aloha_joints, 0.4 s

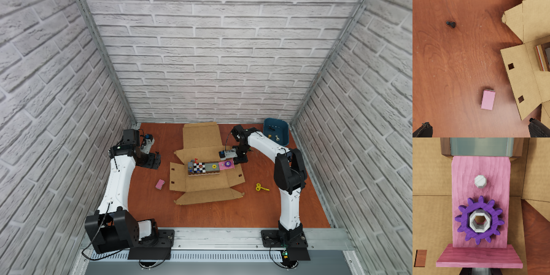R joints 24 120 98 -65 -8 -72, 369 -112 76, -2 15 -99, 99 11 0, 15. L joints 10 74 70 -62 8 18, 294 327 202, 41 -7 -91, -17 -99 0, 85. Camera -124 64 901, 63 -1 -78, 0 -100 1
[0.178, 1.292, 1.220, -1.081, 0.138, 0.318, 0.90, 0.423, 2.091, 1.711, -1.138, -0.131, -1.253, 0.16]

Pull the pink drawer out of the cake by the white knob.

[0.178, 1.292, 1.220, -1.081, 0.138, 0.318, 0.90, 0.439, 2.068, 1.702, -1.142, -0.152, -1.246, 0.00]
